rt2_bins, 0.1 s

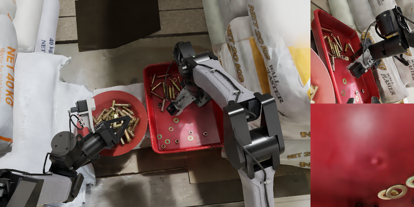R 458 -201 119, 14 -27 -95, 88 48 -1, 22. L 356 46 225, 60 -80 -11, -34 -38 86, 19. Camera 52 -21 934, 44 -3 -90, -10 -99 -2

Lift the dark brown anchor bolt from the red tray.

0 128 127 128 127 128 128 255 129 128 130 127 127 128 145
